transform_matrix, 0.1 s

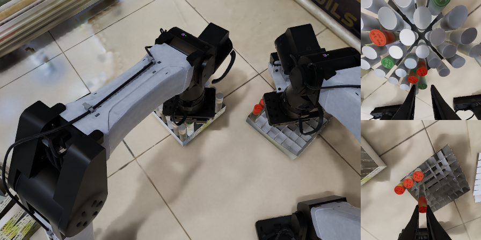R 237 -229 100, 15 -4 -99, -1 -100 4, 15. L 268 -31 97, 0 0 -100, -23 -97 0, 30. Camera 6 0 705, 40 -1 -92, -15 -99 -5
right matrix: 0.988 -0.013 0.153 0.237 -0.007 -0.999 -0.040 -0.229 0.153 0.039 -0.987 0.100; gripper: 0.015
left matrix: 0.973 -0.230 0.004 0.268 -0.230 -0.973 0.003 -0.031 0.004 -0.004 -1.000 0.097; gripper: 0.030

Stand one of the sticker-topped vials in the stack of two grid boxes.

right matrix: 0.999 -0.009 0.045 0.243 -0.008 -1.000 -0.022 -0.230 0.045 0.022 -0.999 0.094; gripper: 0.009
left matrix: 0.973 -0.230 -0.011 0.268 -0.230 -0.973 0.019 -0.029 -0.015 -0.016 -1.000 0.090
